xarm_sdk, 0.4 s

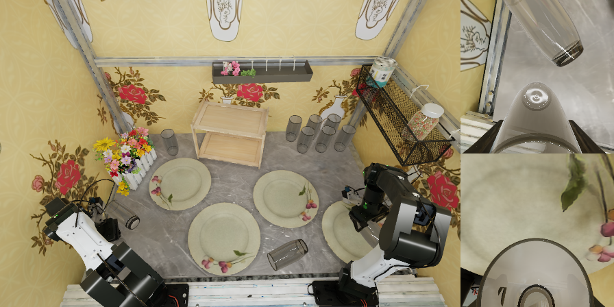R 199 -424 74, -27 -12 -95, 38 -92 1, 64. L 158 472 125, 22 4 -97, 28 -96 2, 64. Camera -125 61 887, 64 0 -77, -2 -100 -1
right.set_servo_cartesian([199.0, -423.5, 74.0, 179.5, 17.4, 22.4])
right.set_gripper_position(603)
left.set_servo_cartesian([157.8, 471.7, 125.4, 178.7, -13.0, 16.6])
left.set_gripper_position(599)

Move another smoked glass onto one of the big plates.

right.set_servo_cartesian([201.7, -423.5, 84.1, 178.4, 16.2, 21.6])
right.set_gripper_position(219)
left.set_servo_cartesian([159.7, 474.2, 132.0, 179.3, -14.0, 16.4])
left.set_gripper_position(218)
